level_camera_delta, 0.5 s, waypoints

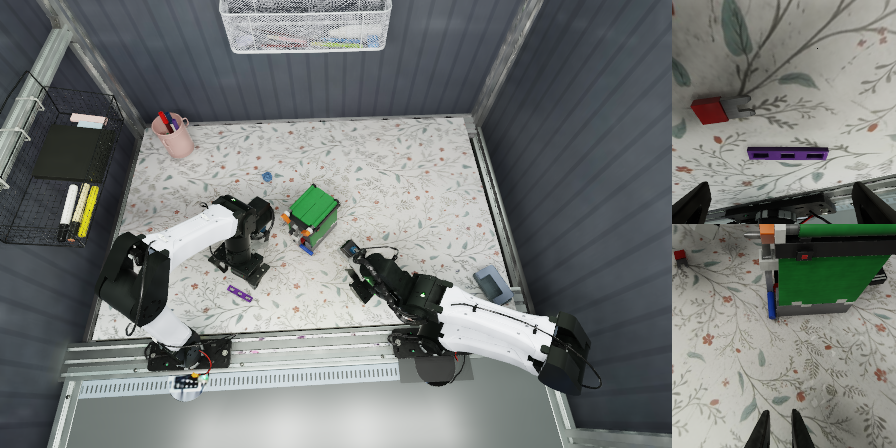R 42 855 315, -53 66 53, 69 -4 73, 15. L -245 907 314, -14 96 -25, 88 1 -47, 92. Camera 965, 0 89 46, 100 0 0

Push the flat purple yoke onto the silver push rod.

R485480498518484530501 L492511477489500506501
